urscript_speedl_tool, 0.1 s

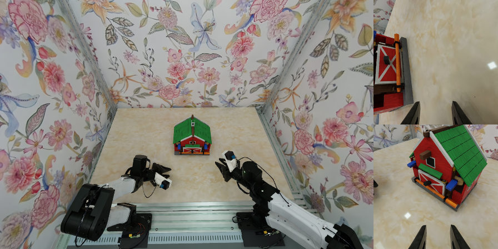R 171 727 370, -61 33 72, 76 1 65, 27. L -95 824 354, 77 54 34, -24 74 -63, 35. Camera 872, 1 76 65, 100 -1 0

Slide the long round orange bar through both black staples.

halt
